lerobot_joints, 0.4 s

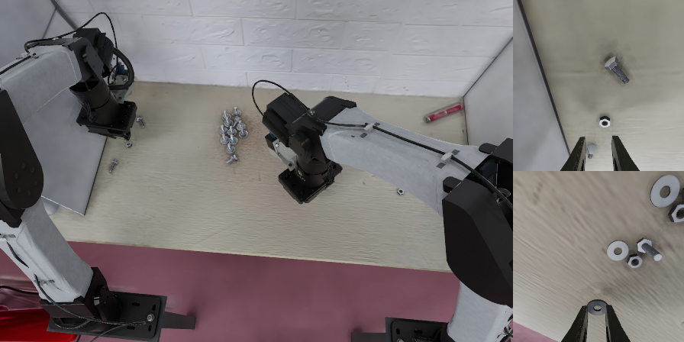R joints 45 115 83 -59 -1 1, 259 -49 35, -1 0 -100, 69 -72 -1, 19. L joints 6 112 81 -58 -3 10, 359 358 41, 0 5 -100, -7 -100 -5, 26. Camera -4 1 703, 41 7 -91, 9 -100 -4
{"right_j1.pos": 44.8, "right_j2.pos": 114.5, "right_j3.pos": 83.2, "right_j4.pos": -59.0, "right_j5.pos": -0.6, "right_j6.pos": 1.0, "right_grip.pos": 20, "left_j1.pos": 6.1, "left_j2.pos": 111.9, "left_j3.pos": 80.9, "left_j4.pos": -58.5, "left_j5.pos": -3.0, "left_j6.pos": 9.9, "left_grip.pos": 28}

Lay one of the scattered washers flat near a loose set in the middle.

{"right_j1.pos": 44.8, "right_j2.pos": 114.5, "right_j3.pos": 83.2, "right_j4.pos": -59.0, "right_j5.pos": -0.7, "right_j6.pos": 1.0, "right_grip.pos": 15, "left_j1.pos": 6.1, "left_j2.pos": 112.2, "left_j3.pos": 80.2, "left_j4.pos": -58.5, "left_j5.pos": -1.2, "left_j6.pos": 9.2, "left_grip.pos": 29}
